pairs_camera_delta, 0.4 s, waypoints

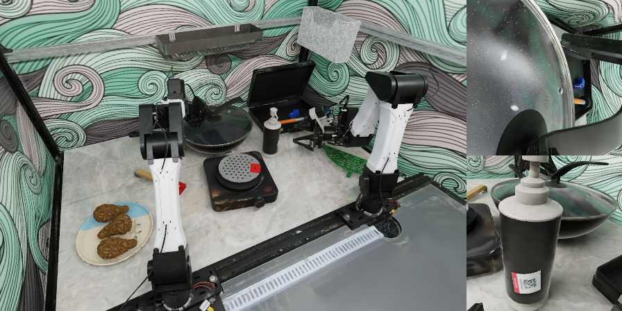R 240 -84 982, -97 -4 24, 20 -70 68, 83. L -95 -165 1021, 54 -8 84, 52 -76 -40, 7. Camera 665, -1 -77 -64

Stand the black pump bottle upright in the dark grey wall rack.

R: position x=+4 y=+22 z=-1 rotation rx=-5.7 ry=-0.8 rz=-0.7 grip=+1 | L: position x=+0 y=+5 z=+2 rotation rx=-0.8 ry=+0.0 rz=+0.1 grip=-7
